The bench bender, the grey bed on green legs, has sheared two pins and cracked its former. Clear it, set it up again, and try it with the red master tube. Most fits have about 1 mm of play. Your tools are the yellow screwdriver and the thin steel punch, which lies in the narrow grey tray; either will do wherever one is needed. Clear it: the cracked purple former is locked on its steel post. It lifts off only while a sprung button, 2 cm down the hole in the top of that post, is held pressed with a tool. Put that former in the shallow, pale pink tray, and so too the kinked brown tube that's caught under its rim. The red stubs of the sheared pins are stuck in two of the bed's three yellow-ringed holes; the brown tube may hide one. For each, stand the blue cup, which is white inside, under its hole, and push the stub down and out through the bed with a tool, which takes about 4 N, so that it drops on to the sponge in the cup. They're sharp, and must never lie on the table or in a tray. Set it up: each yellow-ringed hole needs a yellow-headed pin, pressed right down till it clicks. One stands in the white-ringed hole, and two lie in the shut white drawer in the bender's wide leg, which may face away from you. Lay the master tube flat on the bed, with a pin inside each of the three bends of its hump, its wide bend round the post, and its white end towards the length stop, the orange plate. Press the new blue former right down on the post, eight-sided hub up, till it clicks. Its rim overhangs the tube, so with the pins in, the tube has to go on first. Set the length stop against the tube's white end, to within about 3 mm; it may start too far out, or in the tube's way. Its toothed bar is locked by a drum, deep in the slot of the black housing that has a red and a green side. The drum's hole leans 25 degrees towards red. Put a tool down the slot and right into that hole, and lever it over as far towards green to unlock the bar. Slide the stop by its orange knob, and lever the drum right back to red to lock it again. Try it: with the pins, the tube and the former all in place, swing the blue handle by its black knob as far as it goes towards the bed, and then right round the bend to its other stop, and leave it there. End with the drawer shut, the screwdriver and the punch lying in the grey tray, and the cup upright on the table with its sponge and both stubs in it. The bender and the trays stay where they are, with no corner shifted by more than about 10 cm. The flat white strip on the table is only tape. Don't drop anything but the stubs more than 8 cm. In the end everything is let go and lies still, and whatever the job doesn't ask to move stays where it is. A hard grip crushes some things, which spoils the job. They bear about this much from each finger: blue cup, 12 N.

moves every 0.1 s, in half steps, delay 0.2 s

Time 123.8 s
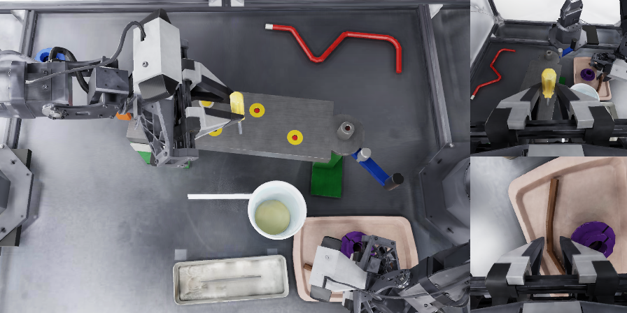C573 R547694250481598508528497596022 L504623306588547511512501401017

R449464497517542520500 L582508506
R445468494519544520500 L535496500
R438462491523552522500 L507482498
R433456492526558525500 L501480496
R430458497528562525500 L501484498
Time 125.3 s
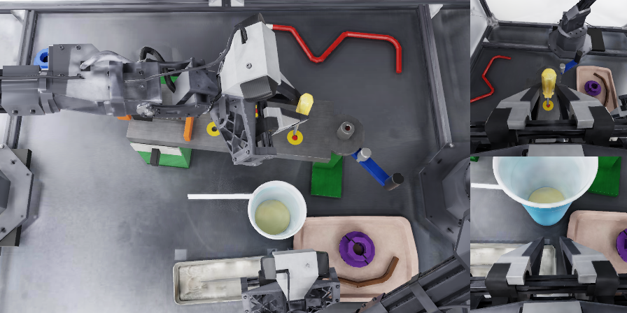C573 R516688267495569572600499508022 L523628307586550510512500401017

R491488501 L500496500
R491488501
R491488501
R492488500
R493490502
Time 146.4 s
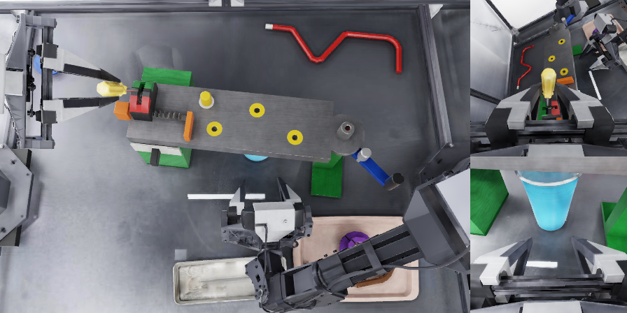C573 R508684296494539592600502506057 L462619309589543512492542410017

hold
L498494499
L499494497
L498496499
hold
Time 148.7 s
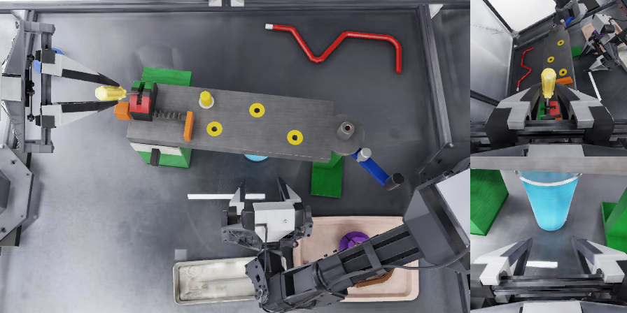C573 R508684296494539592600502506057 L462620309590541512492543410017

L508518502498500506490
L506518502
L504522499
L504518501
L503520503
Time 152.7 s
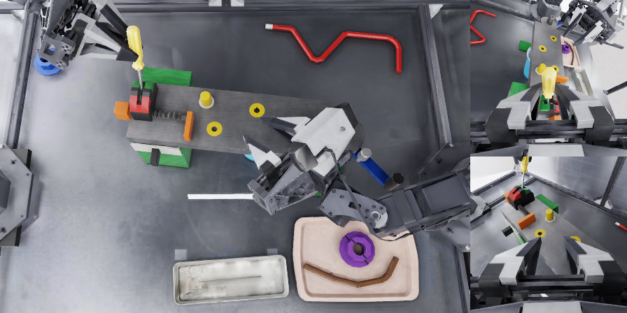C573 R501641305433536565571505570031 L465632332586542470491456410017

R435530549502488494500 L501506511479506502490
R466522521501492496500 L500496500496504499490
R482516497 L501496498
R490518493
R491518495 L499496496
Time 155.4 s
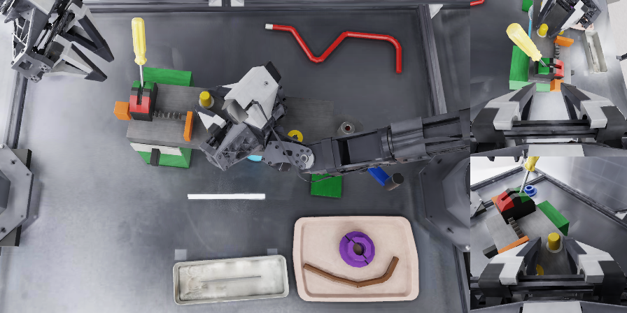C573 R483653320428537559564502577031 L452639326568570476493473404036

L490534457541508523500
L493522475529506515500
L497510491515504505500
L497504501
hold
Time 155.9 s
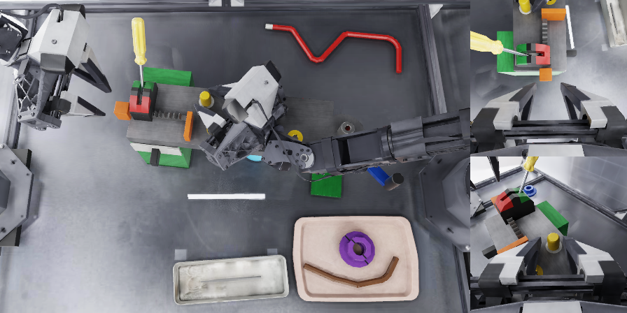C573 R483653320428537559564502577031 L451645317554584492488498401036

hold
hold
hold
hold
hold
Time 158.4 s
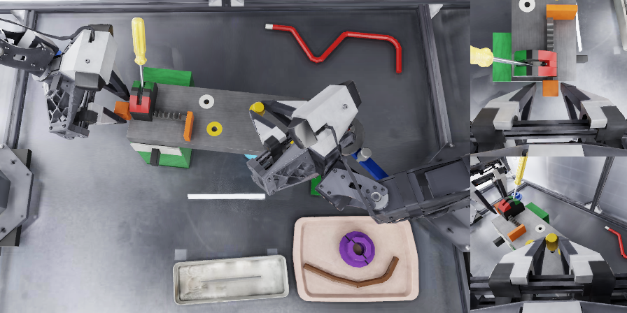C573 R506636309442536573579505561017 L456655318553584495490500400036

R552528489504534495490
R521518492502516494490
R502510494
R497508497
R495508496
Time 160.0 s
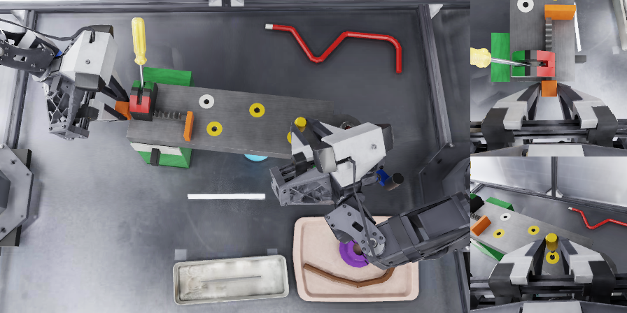C573 R519642307467537587594502535017 L456655317553585494490500401022

L499500502503500499480
L499500502500500500480
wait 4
L492500504
L484500504
L477500506
L471500506
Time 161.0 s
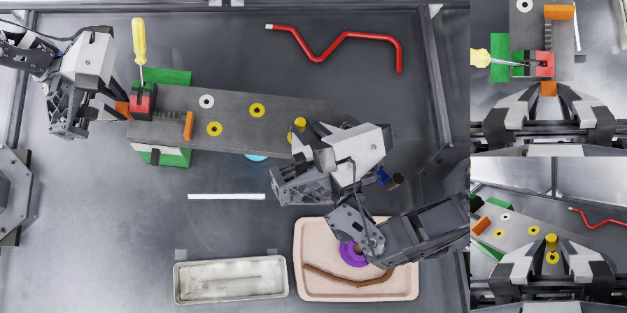C573 R519642307467537587594502535017 L456655317553584494489500401021

L474498504
L475498507
L480500504
L480500504
L477500506
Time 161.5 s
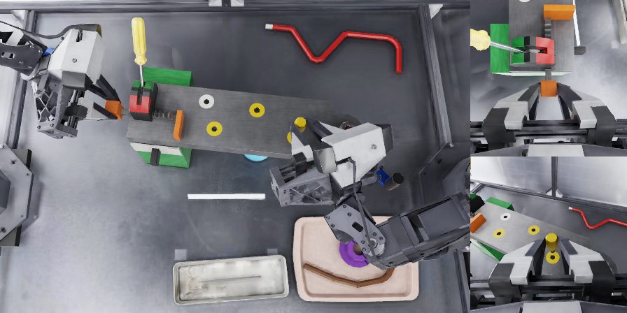C573 R519642307467537587594502535017 L452655317553584493489499401021

L479498506
L486498504
L492500504
L494498505
L495498503
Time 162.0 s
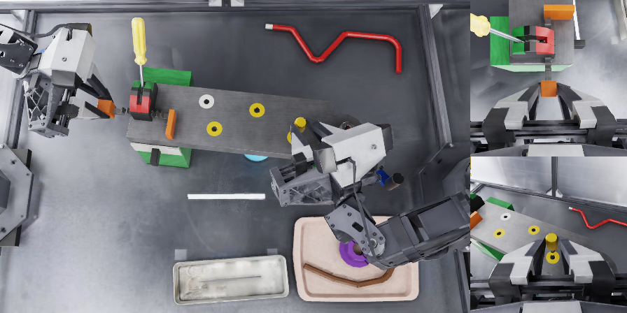C573 R519642307467537587594502535017 L449655318553585493489499401021

L495498503
L497498503
hold
L499498504
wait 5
R501512503491500503490 L499500502503498499516
R503524505482498505490 L499500502501498498516
R505520506487500502490 L488464498500492500514
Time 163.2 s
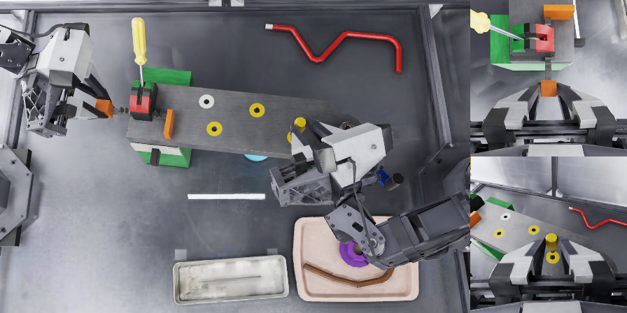C573 R519642307466538586594503535017 L448655318553584494489500401022

R508510509493502502490 L472434489497486503500
R508504509 L489430482497474501500
R508504509 L511448478497464501500
R508502509 L526466470497462501500
R508500509 L532472470499462502500
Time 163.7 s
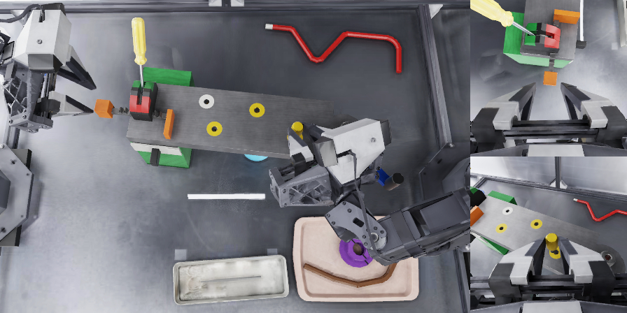C573 R519644306464543583593507536017 L445646318553585502505499400036

R506500506 L531474474500460500500
R503500503 L531478474500460500500
L531486474500458500500
L531492474501458503500
L532500472501456504500
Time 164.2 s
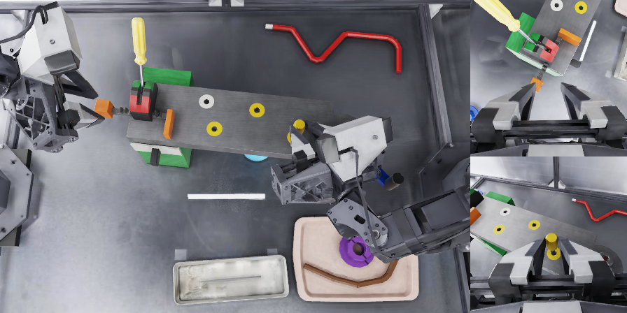C573 R519645307465543583593507535017 L450641313549585518539497408036

L534504471501454504500
L537512468501448504500
L538518466501446504500
L538528464501442504500
L538536466500440506500
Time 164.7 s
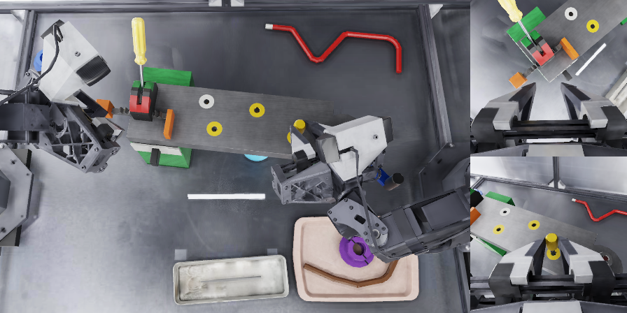C573 R519645307465543583593507535017 L455643308536587533573496432036

L536544465500440506500
L536546465501442504500
L533550466501448503500
L531550468501454503500
L519532479501474503500
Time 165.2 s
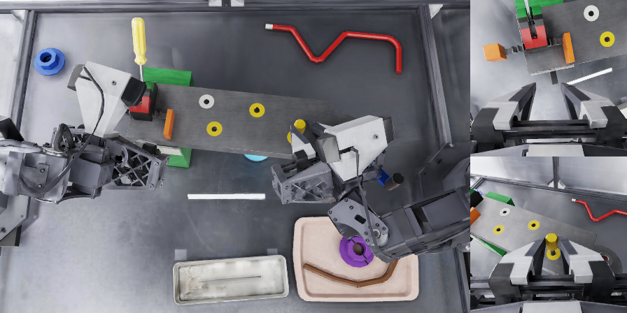C573 R520645307465543583593507535017 L461652301514589544597497474036

L510512488502490501500
L505500491
L502496492
L504496493
L504496495
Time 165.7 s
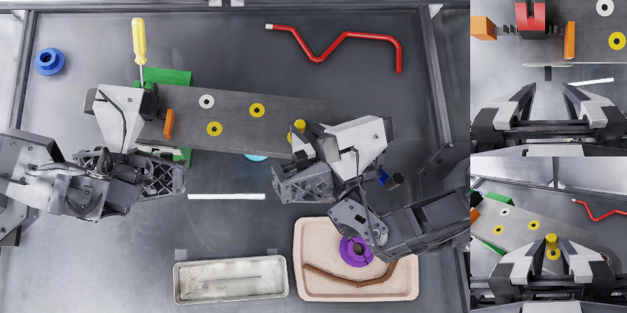C573 R520645307465543583593507535017 L463658298507589545599498490036

L502498494
hold
hold
hold
hold
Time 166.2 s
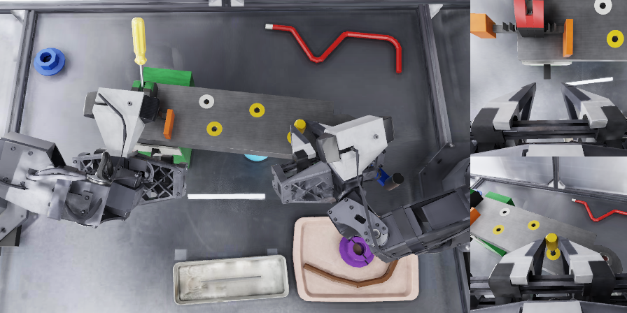C573 R520645307465543583593507535017 L464657297507589546599498490036

R500500500500500500508
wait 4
R498508499501500496500
R497512501
R498514499502500494500
R498516499502500494500
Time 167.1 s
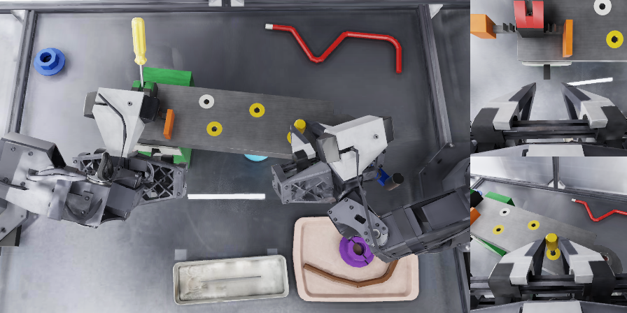C573 R520645307465543583593507535017 L464657298507588546599498490036

R496520499502500492500
R496518499502498492500
R498520499502500494500
R498520499502500494500
R498520499
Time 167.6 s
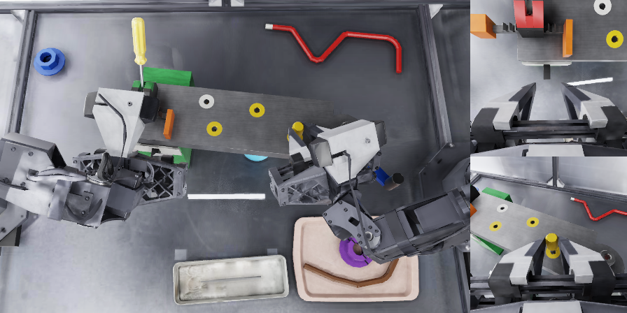C573 R519647307467543584593504535017 L464657298507588546599498490036

R499520497
R499522497
R499518497
R501520498
R499520497
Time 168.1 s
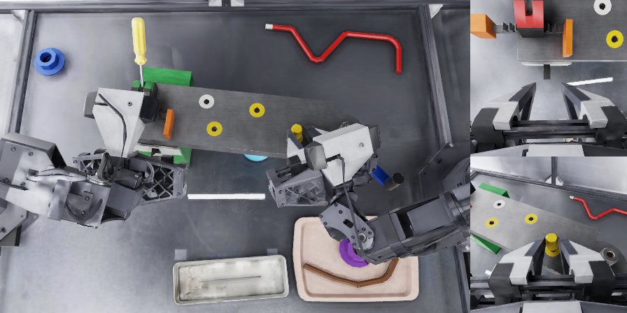C573 R519650307468543584594502535017 L464657298507588546599498490036

R497518497
R499520497
R501522498
R501520496
R501514498
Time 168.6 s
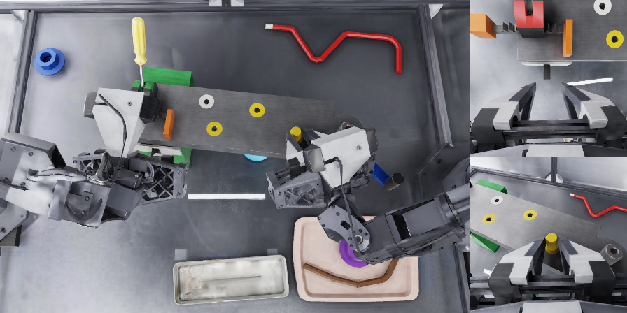C573 R519653307468543584594502535017 L464657298507588546599498490036

R499516496
R501516498
R501514496
R501516496
R501514498
R501514498
R499514496
R499514496
R501516496499498496514 L500520508499500502492
R501514498499500497511 L498538520499500504492
R503494490501500498506 L495544522500500506495
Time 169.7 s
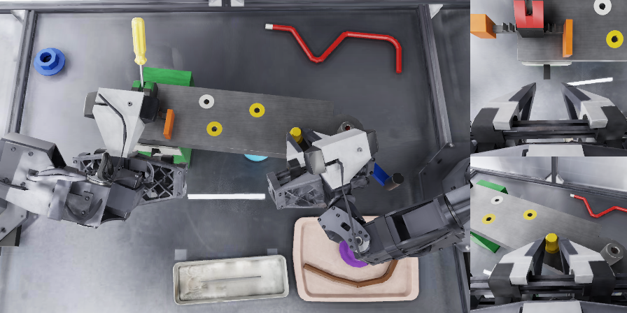C573 R519653307467542584594502535020 L464658297507588546599498490035

R507476485 L493538523
R505464483 L492528519
R500458479 L493522515
R497460482 L492520512
R496466484 L492514512
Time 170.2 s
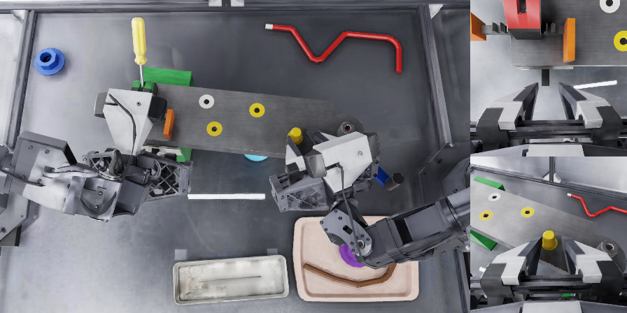C573 R521652306469543585594499535029 L465663300506589546599498490029

R495474488 L492518512
R497480491 L491520514
R494484492 L491522516
R494484492 L491524516
R494486492 L491520514
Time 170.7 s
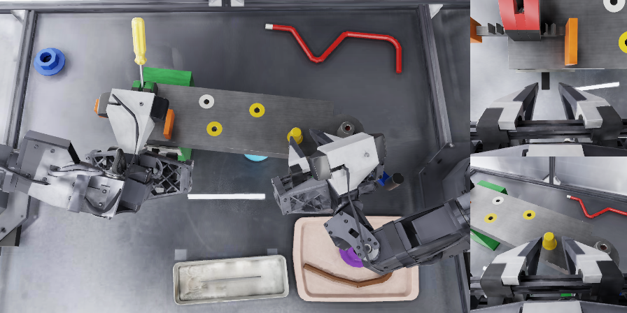C573 R521649305469543585594499534029 L465666301506589546599498489029

R492486491 L492516512
R495490494 L491510508
R497490497 L491510510
R499496497 L491508508
L491506508
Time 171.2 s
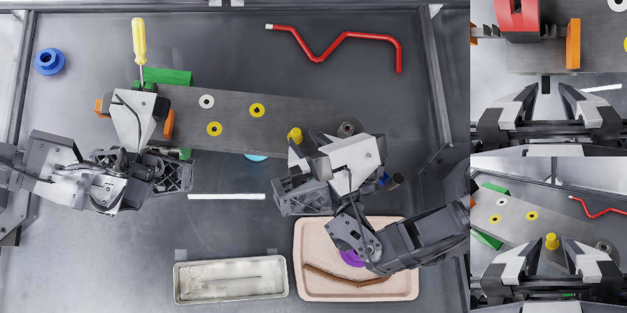C573 R520648304468543585594501535029 L465667302506589546599499489029

L492506504
L494504505
hold
hold
hold
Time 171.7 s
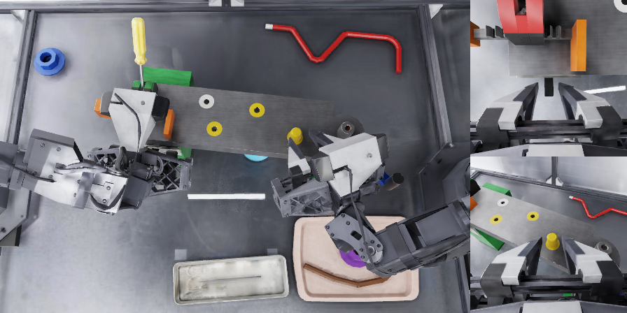C573 R520647304468543584594501535029 L464668303505589546599500489029

hold
hold
R507458519499486491500 L501500498498502499472
R514414536496474484500 L501500498498500499472
R518394551495468484500 L499500497500500500485
R521398561495468484500 L498500499500500500490
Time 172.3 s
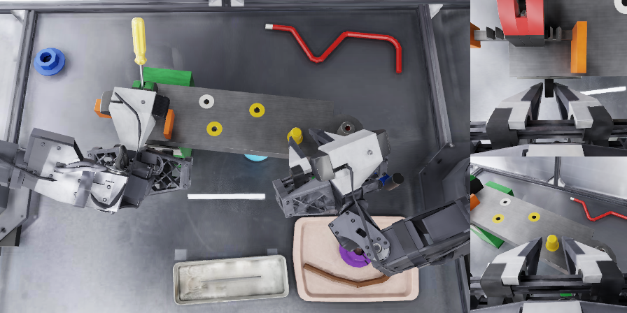C573 R521643304464544582591497541029 L464668303505589546599500489014

R519416560493466483500 L501498498500500500489
R516430555493464483500 L501500498500500500489
R515450555493464483500 L498500480
R515466553493464483500 L497500463498500499490
R513484552492464485500 L494500439
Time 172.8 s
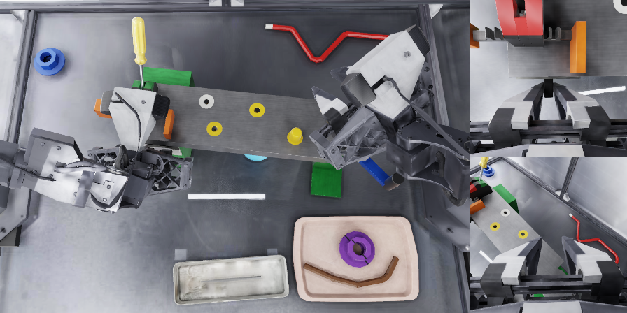C573 R526624315451554568574484566029 L464668303505589546599500489012

R513496552492464485500 L493500427
R513512552490464484500 L491500420
R513522554490466484500 L492500418
R511532552490466486500 L492498418
R511544552490466486500 L489500419
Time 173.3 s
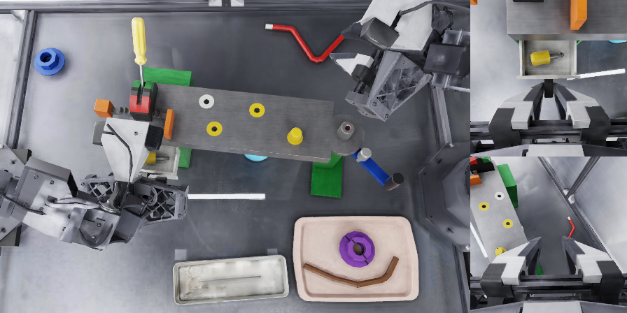C573 R531623326443565550546475585029 L463668290506589546599499489012

R513558552488468486500 L493500433
R513572552486468483500 L494498446
R515584555486468483500 L495500467
R517592553487468481500 L500500481
R522602557486466479500 L501500490
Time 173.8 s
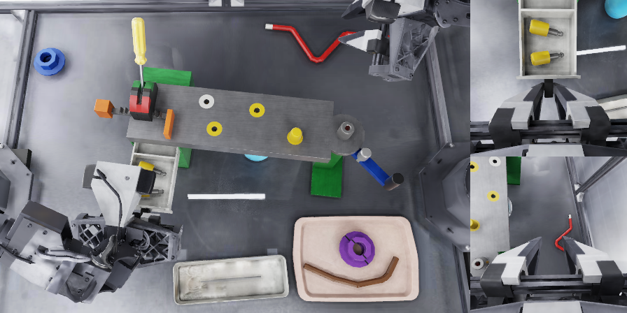C573 R536632337441575531513471595029 L461668277506589546599499489012

R524610560486462477500 L499500491
R526614566486460477500 L499498491
R524610570488458477500 L500500492
R525608575489458476500 L500500492
R527608575489456474500 L499498496
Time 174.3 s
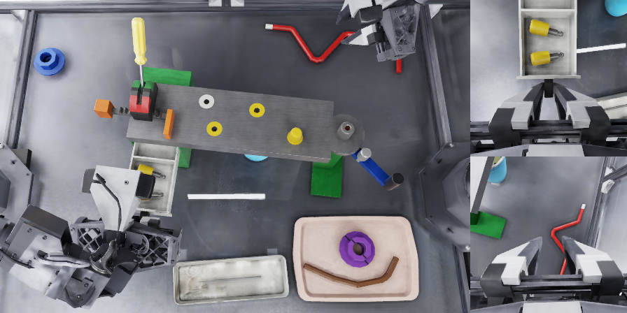C573 R543655349452587508474477594029 L461668276506589546599499489012

R530600578490454472500
R532592579490452472500
R532572573491456474500
R529556563494460477500
R517530541496478486500
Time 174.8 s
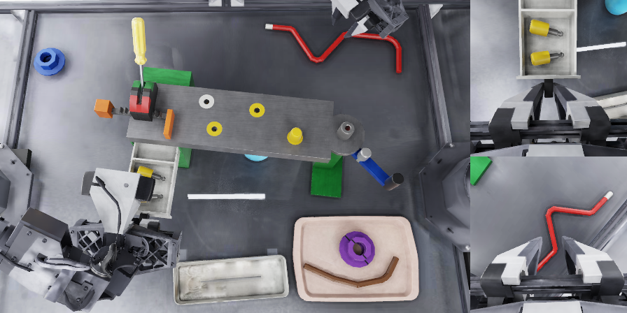C573 R550677366474596487436493577029 L461668276506589546599499489012

R507512519497494495500
R501502509
R501500504
hold
hold
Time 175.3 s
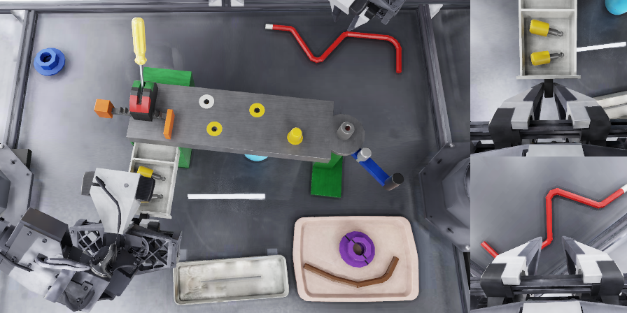C573 R553682372485597483426500567029 L461668275506589546599499489012

hold
hold
hold
hold
hold
L500500500500500500515
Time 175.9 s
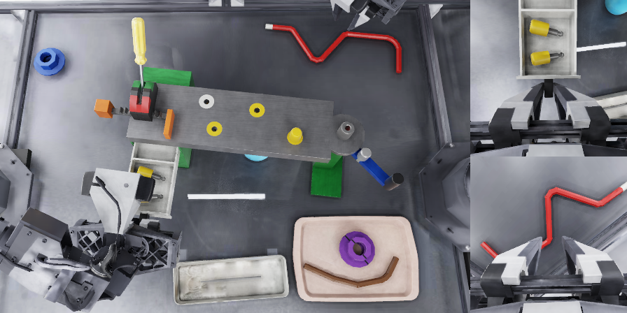C573 R553682372484597482426500568029 L461668275506589546599499489012

L500500500500500500515
L501502498500502500513
L504500501
L505500504
L503500503
hold
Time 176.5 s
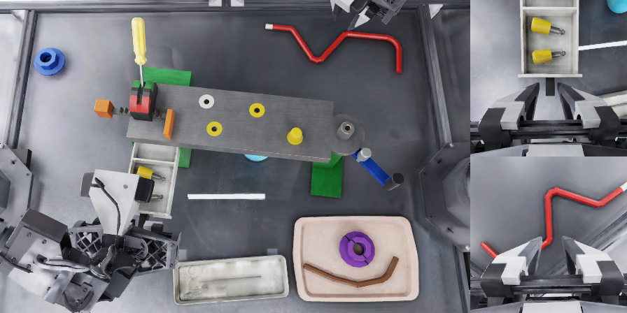C573 R553682372483597482426500568029 L461668275505589545599500489026

L500464494499494497500
L497428482495488494500
L496422492488476490500
L496432507482466484500
L495450522479456481500
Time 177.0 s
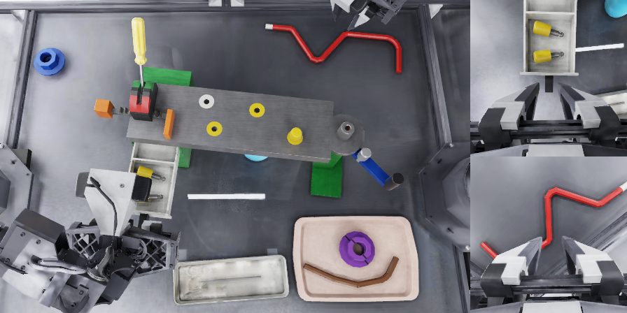C573 R553682372483597482427500568029 L460663274504589545600499493026

L496458532477450480500
L496468534475446478500
L496474534474444477500
L495488536474444477500
L491500537475444480500
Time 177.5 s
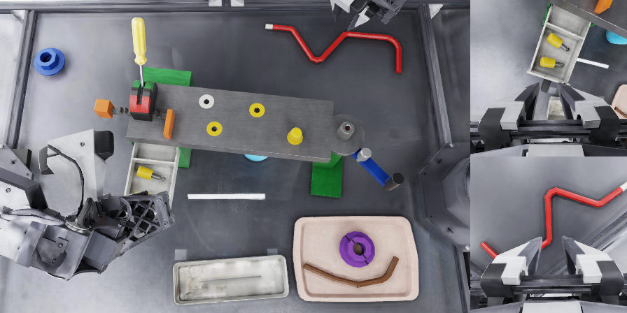C573 R553682372483597482427500568029 L459654278504594533595486528026

L491506537475444480500
L491510535475446480500
L491514535474448482500
L491512535475448480500
L492512531474448482500
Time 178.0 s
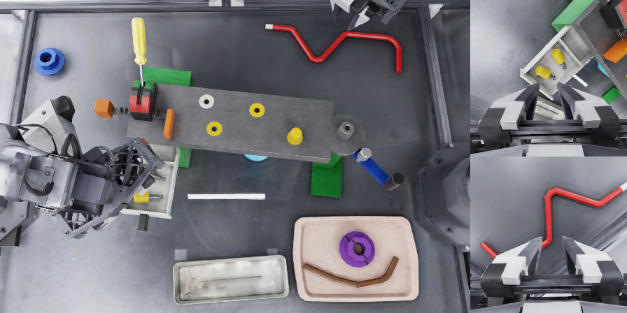C573 R553682372483597482427500568029 L458655285509598518572481567026

L492510531474448482500
L494506527476452482500
L494502527480456483500
L495502515486474490500
L496502505493488496500
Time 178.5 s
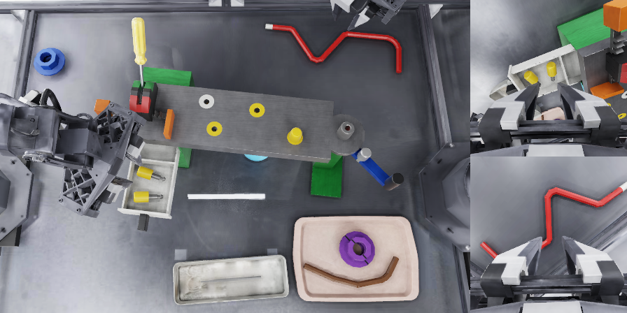C573 R553682372483597483427500568029 L457657291519598507539486591026

L496504499496494501500
L496502499
L496504499
L496504499
hold
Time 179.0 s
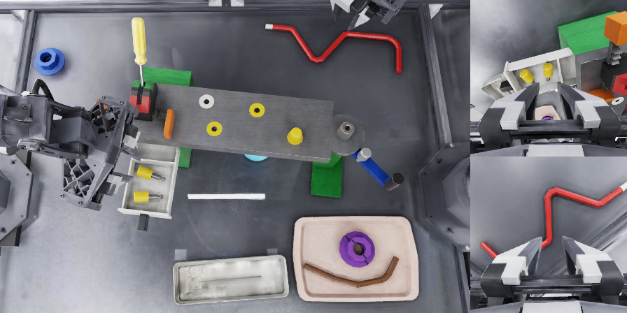C573 R553682372483597483427500568029 L457657293522597505532488594026

hold
hold
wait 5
L504518499
L508534500
L510538503
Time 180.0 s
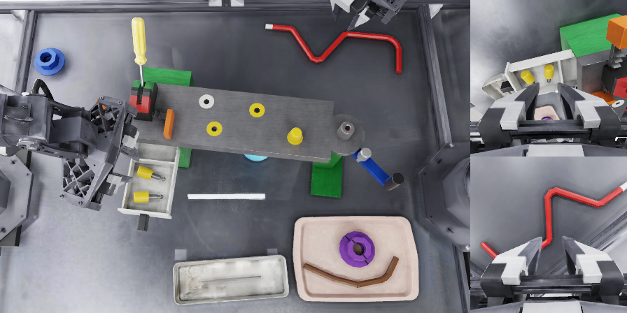C573 R553682372483597483427500568029 L456657293522598504530489595026

L510538503
L508536500
L506532502
L504528501
L504524501
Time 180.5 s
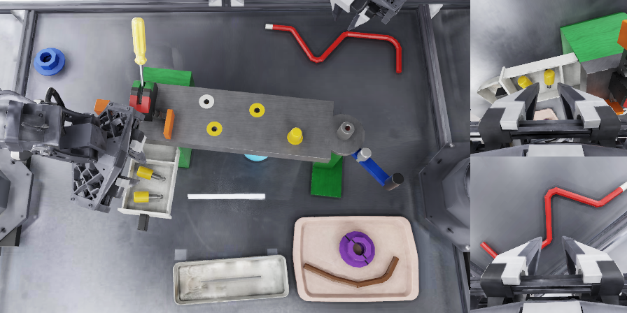C573 R553682372483597483427500568029 L458663293523597504530489595026

L504524501
L504526501
L504526501
L503520499
L500514500
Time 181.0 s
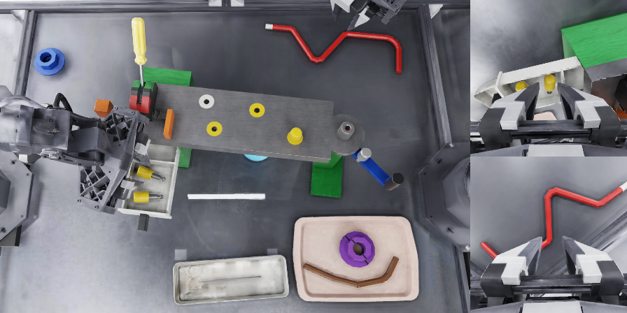C573 R553682372483597483427500568029 L459667293523597504530489595026

L500512500
L500510500
L500510500
L498510499
L500506500
L499504502
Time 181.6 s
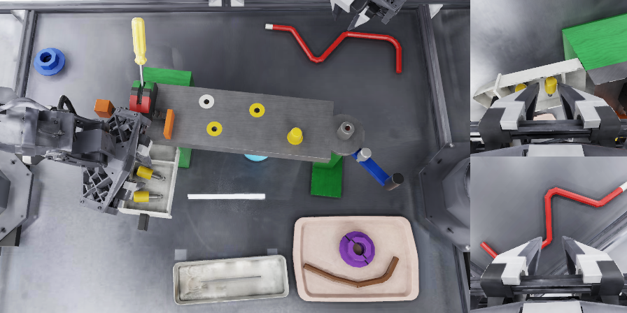C573 R553682372483597483427500568029 L459668293522597504530489595026

hold
hold
hold
L502500501500500500474
L502500501500500500474
L500500500500500500484
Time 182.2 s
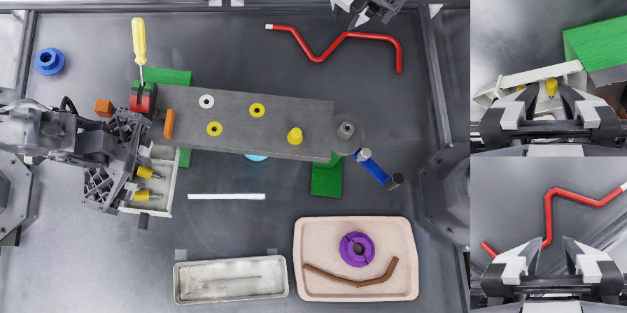C573 R553682372483597483427500568029 L459669293521598504530490595022

L500500500500500500484
L502498501501500498484
hold
hold
hold
hold
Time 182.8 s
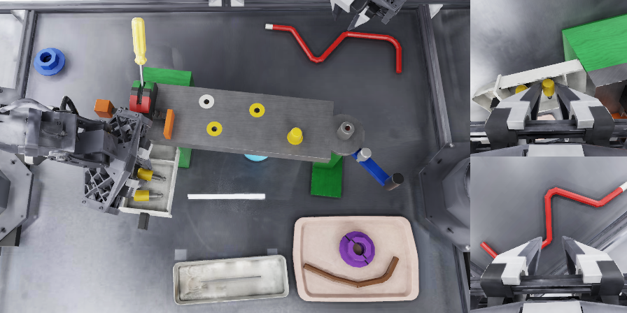C573 R553682372483597483427500568029 L459669293522598504530489595017

L496472499
L492446498
L494420498
L498408499
L524408511516514509490
L551410524531528522490
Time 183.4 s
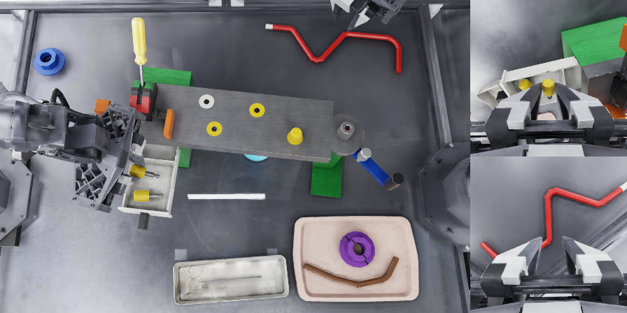C573 R553682372483597483427500568029 L457662293520598504530490595017

L565424528539536531490
L565436528541538531490
L564444530542538532490
L566446531542538532490
L570450532546540535490
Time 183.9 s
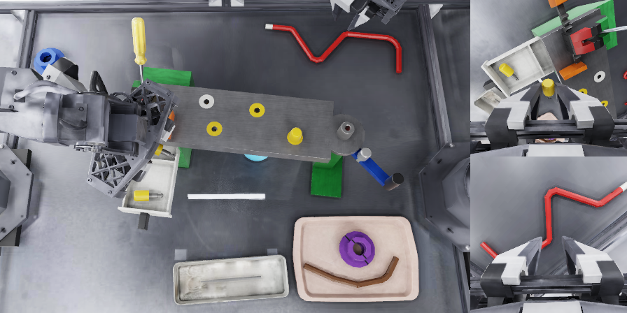C573 R553682372483597483427500568029 L467647300504597524552478582017

L575454536548542536490
L577464536550544536490
L578468539551544537490
L578478539553544537490
L581484537553544537490
